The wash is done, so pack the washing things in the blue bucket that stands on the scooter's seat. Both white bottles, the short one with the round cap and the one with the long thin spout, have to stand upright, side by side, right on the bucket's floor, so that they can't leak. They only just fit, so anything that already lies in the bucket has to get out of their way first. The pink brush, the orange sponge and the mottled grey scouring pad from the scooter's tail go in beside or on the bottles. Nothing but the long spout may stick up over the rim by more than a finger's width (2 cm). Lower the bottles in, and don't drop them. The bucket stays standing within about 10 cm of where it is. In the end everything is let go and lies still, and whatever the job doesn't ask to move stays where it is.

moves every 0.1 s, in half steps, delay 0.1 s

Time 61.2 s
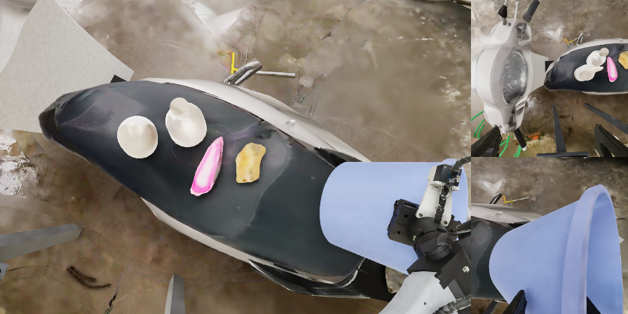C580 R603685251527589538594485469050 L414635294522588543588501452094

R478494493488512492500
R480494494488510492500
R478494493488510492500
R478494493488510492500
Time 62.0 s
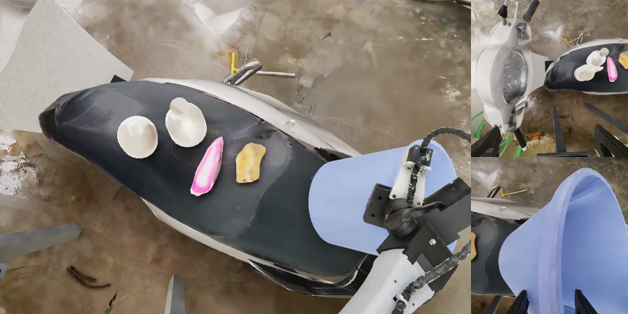C580 R593686256529591530593480469046 L414635294522588543588501452094

R497494479491510492500
R494496480489510491500
R497494479491510492500
R497494479491510492500
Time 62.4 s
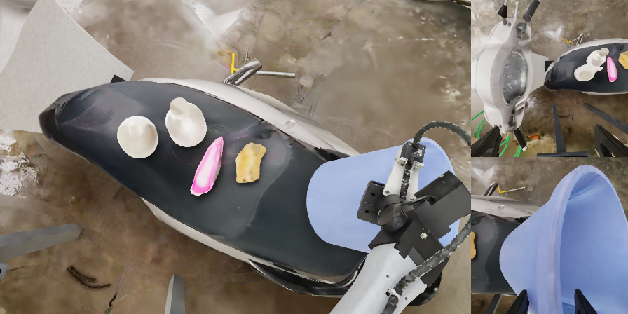C580 R591687257531591527592478469046 L414635294522588543588501452094

R497494479491510492500
R495496478491510492500
R498494477493508493500
R504492476495508492500
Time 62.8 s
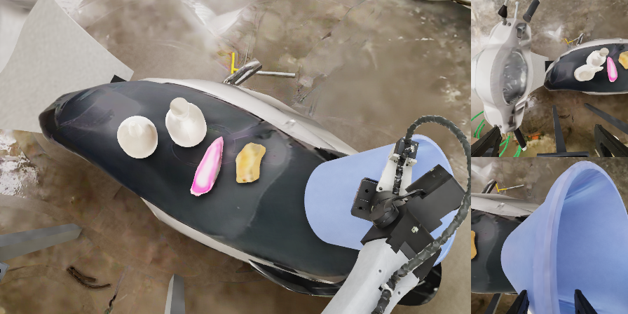C580 R589687258532591525592477469046 L414635294522588543588501452094

R510490473495508492500
R510490473495508492500
R512490474495508492500
R512490474495508492500
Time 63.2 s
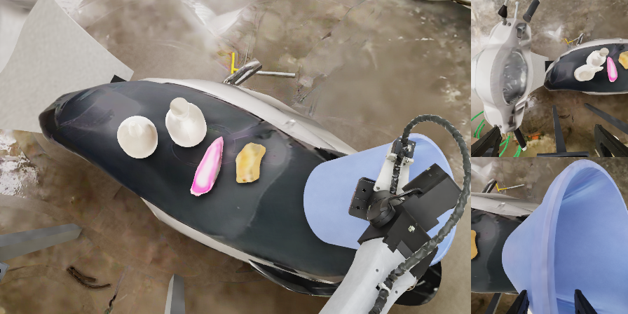C580 R588687258532591525592476469046 L414635294522588543588501452094

R510490478494508494500
R507492485496506495500
R504498491
R502502494
